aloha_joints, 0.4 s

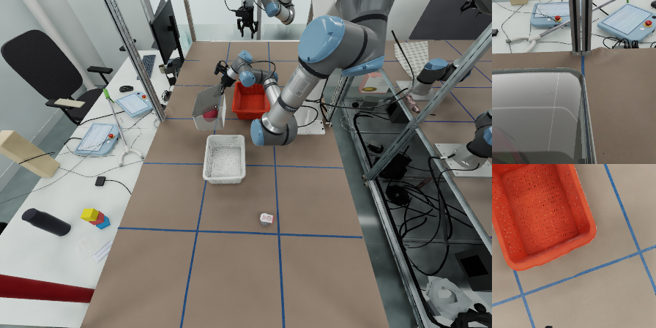R joints 64 -80 140 -121 131 -31, 389 -415 372, 3 7 -100, 92 -38 0, 70. L joints -28 -144 -88 -92 -70 -69, 581 3 206, 64 5 -76, 0 -100 -6, 3. Camera 337 1120 1022, 3 -58 -81, -100 -3 -2
[-0.481, -2.513, -1.537, -1.602, -1.218, -1.212, 0.04, 1.122, -1.390, 2.435, -2.115, 2.292, -0.543, 0.79]

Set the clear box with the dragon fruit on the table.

[-0.477, -2.575, -1.420, -1.668, -1.220, -1.209, 0.00, 1.072, -1.348, 2.449, -2.132, 2.278, -0.562, 0.79]
